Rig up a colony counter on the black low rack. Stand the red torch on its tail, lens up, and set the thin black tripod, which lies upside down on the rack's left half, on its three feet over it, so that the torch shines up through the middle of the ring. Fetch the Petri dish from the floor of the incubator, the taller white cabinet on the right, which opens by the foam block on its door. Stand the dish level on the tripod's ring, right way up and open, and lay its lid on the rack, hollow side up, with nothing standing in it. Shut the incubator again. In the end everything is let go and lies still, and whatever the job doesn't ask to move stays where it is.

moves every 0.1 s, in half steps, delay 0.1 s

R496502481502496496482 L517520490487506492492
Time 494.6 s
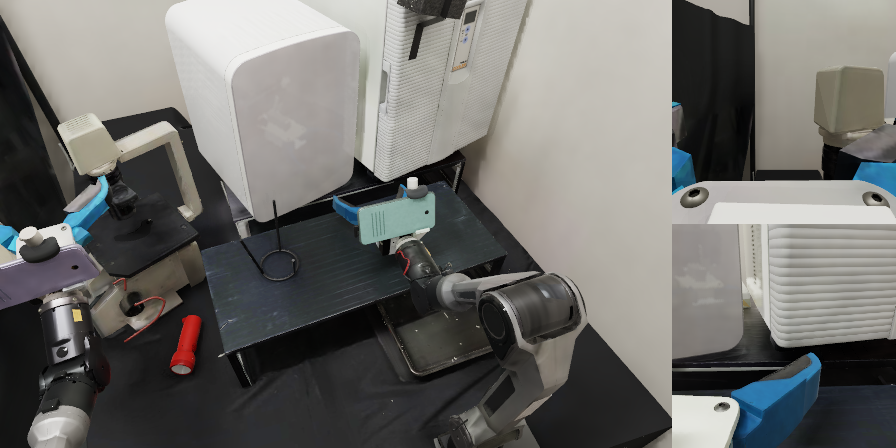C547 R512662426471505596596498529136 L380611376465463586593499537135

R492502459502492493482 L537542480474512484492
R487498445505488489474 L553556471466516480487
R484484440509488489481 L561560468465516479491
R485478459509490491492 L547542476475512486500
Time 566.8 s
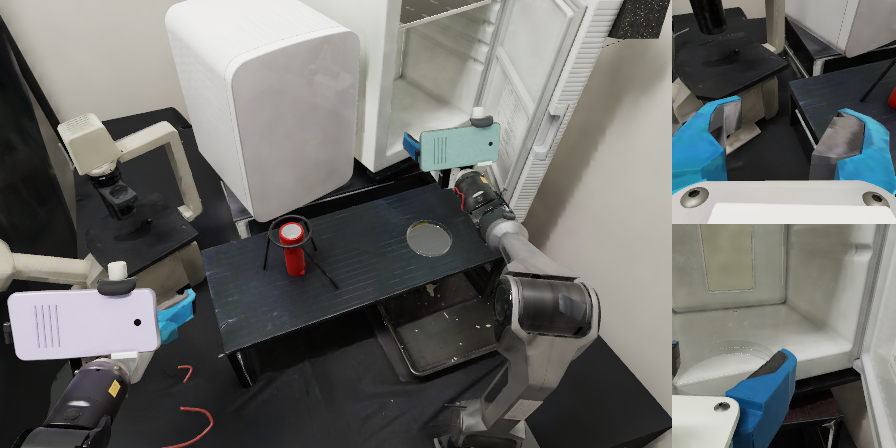C547 R547641449484508598599495516090 L426644346495540591600500506070

R436468433507486502500
R428468436507484502500
R447472455505488504500
R447472455505488504500
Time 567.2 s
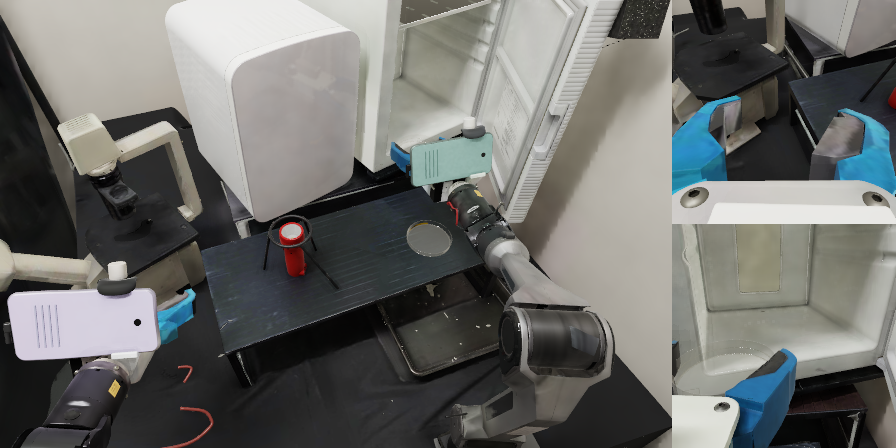C547 R538639438478507597597495522090 L426644346495540591600500506070

R441474449505488504500
R432476441504488502500
R451480457504492502500
R457480457502492503500
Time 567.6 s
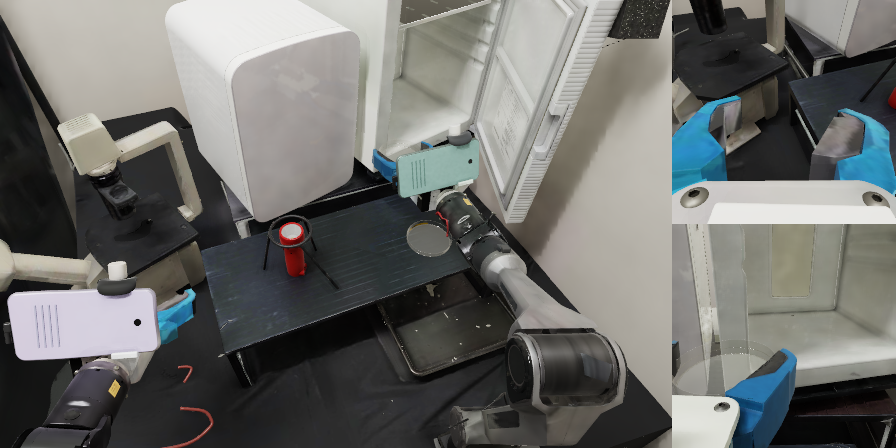C547 R526637429470505595595495531090 L426644346495540591600500506070

R455482451502492503500
R446482443501490504500
R458482456502492503500
R459482458502492503500
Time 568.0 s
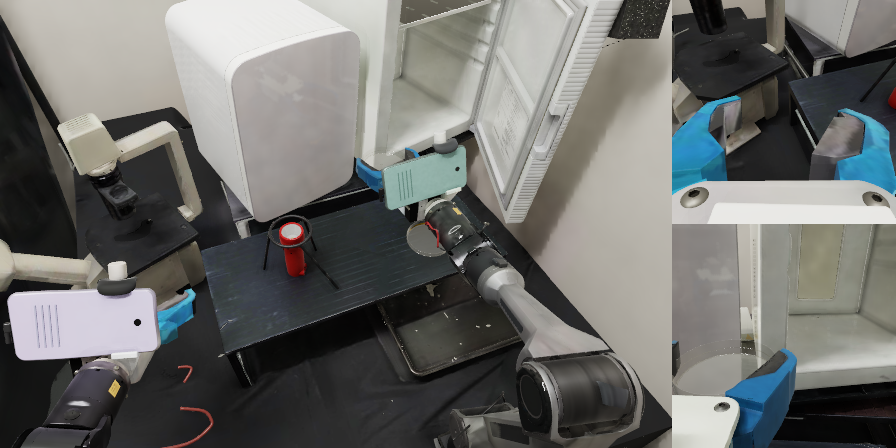C547 R517636422464505593593494536090 L426644346495540591600500506070

R452482451501490504500
R441484444501488504500
R458484456501492504500
R459484458502490503500
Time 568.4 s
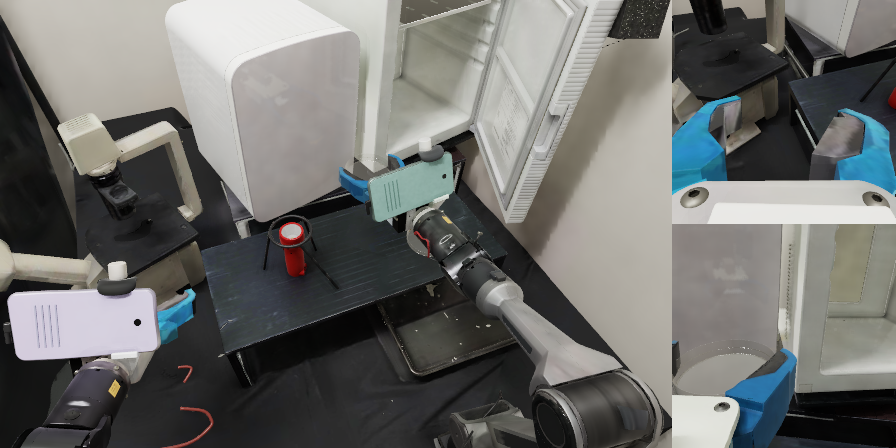C547 R508635414457505590590494543090 L426644346495540591600500506070

R453484453501488504500
R443482442501486504500
R458484456501490504500
R460484455501490504500
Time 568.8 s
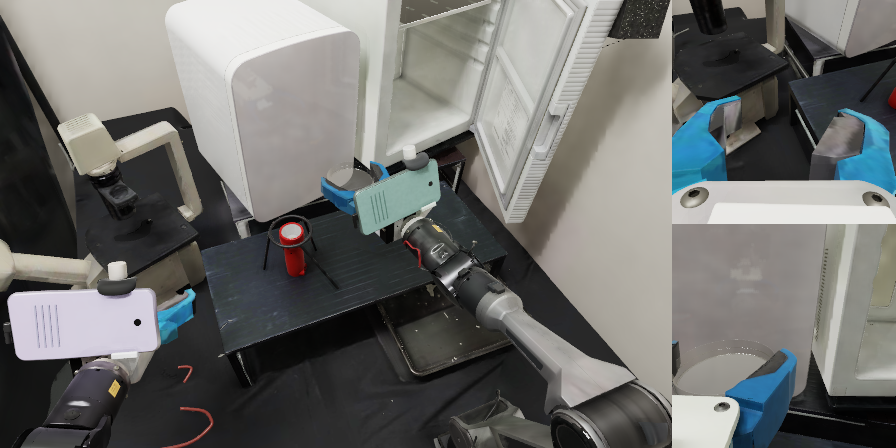C547 R501634407451505587587494549090 L426644346495540591600500506070

R455484451499488506500
R443484442498484504500
R459484458500488503500
R458484456501488504500
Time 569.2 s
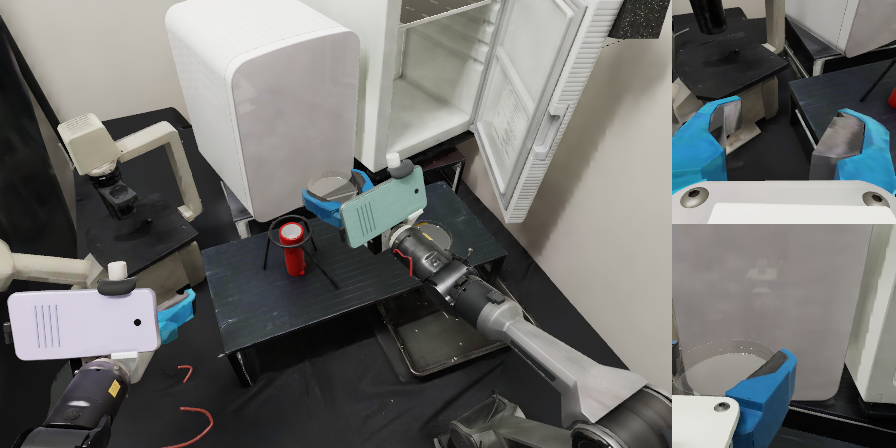C547 R491633398443505582582494557090 L426644346495540591600500506070

R450480452501486504500
R440478442501482504500
R459482458499488506500
R458486459499488506500
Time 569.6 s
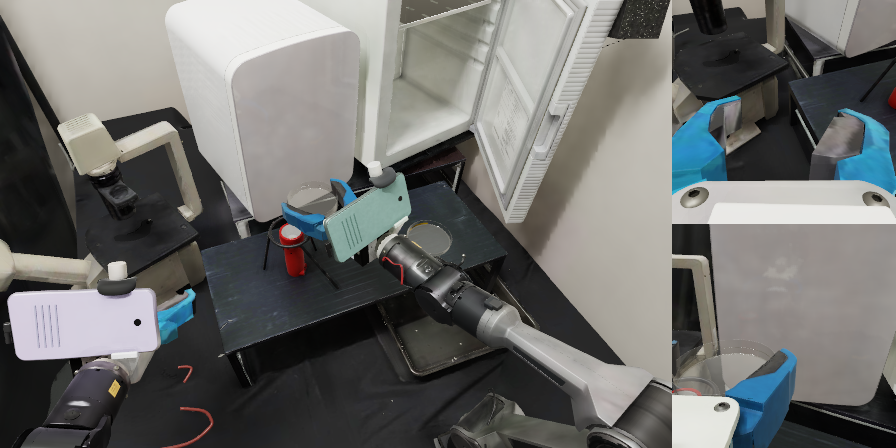C547 R482633390436506577576493564090 L426644346495540591600500506070

R453490455498486504500
R450494455498484504500
R457496462497488502500
R475506479498494504500
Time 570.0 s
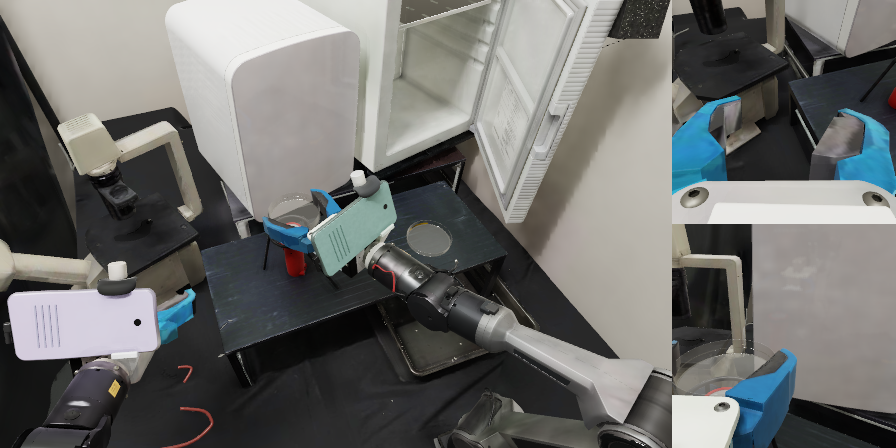C547 R474634383430507571571494570090 L426644346495540591600500506070

R488518494
R496516501
R498516501
R500512503
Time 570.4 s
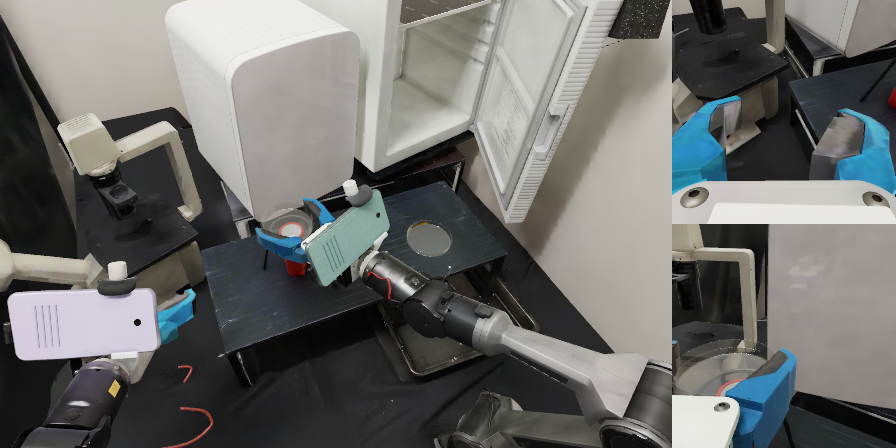C547 R471637381428508569569494572090 L426644346495540591600500506070

R500508503
R500508503
R500508503
R498506504
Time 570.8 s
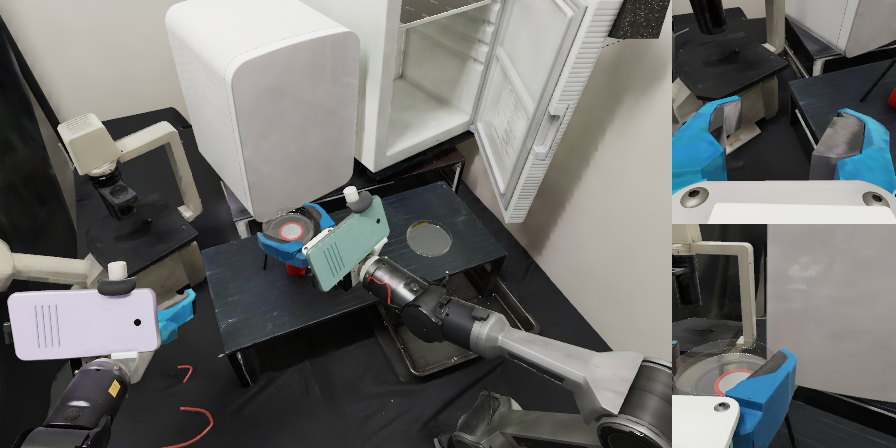C547 R472640381429507570569495572090 L426644346495540591600500506070

R497506502
R498510501
R498510501
R498510501
